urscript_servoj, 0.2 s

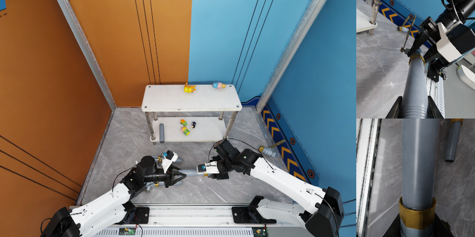R joints 42 66 52 -51 -16 -54, 163 -93 146, 11 46 -88, 97 13 19, 41. L joints -41 49 18 12 38 -20, 144 39 177, 15 -95 -27, -81 -27 51, 34. Camera -124 53 893, 65 1 -76, 0 -100 -1
servoj([0.7412, 1.1525, 0.9102, -0.8965, -0.2738, -0.9475]) # right
rq_move(147) # right
servoj([-0.7094, 0.8637, 0.3095, 0.2128, 0.6703, -0.3474]) # left
rq_move(165) # left

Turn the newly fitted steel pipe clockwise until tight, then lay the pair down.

servoj([0.7464, 1.1520, 0.9179, -0.8797, -0.2872, -0.9448]) # right
rq_move(255) # right
servoj([-0.7288, 0.8547, 0.3036, 0.2296, 0.6540, 0.3600]) # left
rq_move(180) # left
